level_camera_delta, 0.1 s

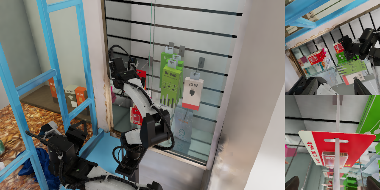R -38 539 985, 31 46 83, 94 0 -35, 93. L -228 547 649, 16 -3 99, 44 -89 -10, 53. Camera 847, 0 53 85, 100 0 0

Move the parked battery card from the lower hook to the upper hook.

R486530481514501501501 L500500500500500500501
